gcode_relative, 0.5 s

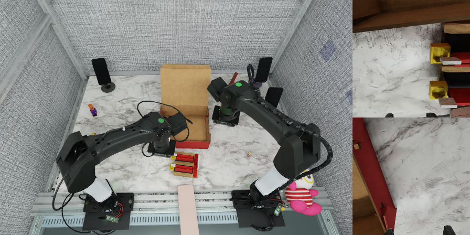R 281 -182 155, 15 -10 -98, -31 -95 5, 40. L 164 78 106, 1 -1 -100, -18 -98 1, 28. Camera -144 30 856, 55 -1 -84, -2 -100 0

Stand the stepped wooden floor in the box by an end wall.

T1 G91 G1 X55.1 Y-20.6 Z0.4 A-1.4 B-3.9 C-2.5 S39.9
T2 G91 G1 X-9.6 Y-53.0 Z-6.1 A0.0 B-2.0 C-0.4 S27.1
